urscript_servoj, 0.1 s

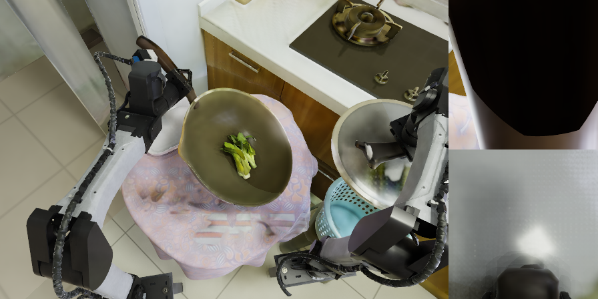R joints -38 87 90 -76 16 41, 222 -485 234, 5 -39 -92, -99 -14 1, 45. L joints -21 100 83 -6 7 -49, 493 33 268, 80 -44 -41, -2 -70 72, 35. Camera 2 -6 843, 42 -5 -91, -15 -99 -1
servoj([-0.6714, 1.5251, 1.5728, -1.3195, 0.2763, 0.7152]) # right
rq_move(131) # right
servoj([-0.3747, 1.7493, 1.4400, -0.1119, 0.1234, -0.8483]) # left
rq_move(159) # left

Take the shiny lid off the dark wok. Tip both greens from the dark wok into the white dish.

servoj([-0.6724, 1.5229, 1.5678, -1.3199, 0.2752, 0.7138]) # right
rq_move(255) # right
servoj([-0.3653, 1.7316, 1.4702, -0.1177, 0.1689, -0.9107]) # left
rq_move(255) # left
